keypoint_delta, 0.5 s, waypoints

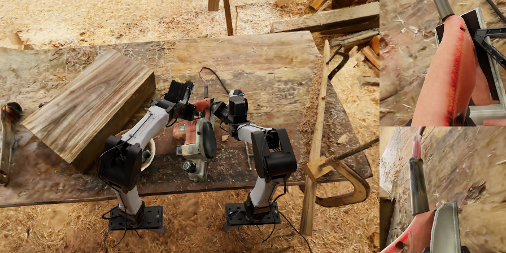R 102 896 566, -44 51 74, 65 75 -12, 25. L -7 844 509, 39 82 43, 89 -20 -42, 40. Camera 971, -1 89 46, 100 1 0

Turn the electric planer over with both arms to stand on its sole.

R516527492506502498473466508 L526499501433520525505495493
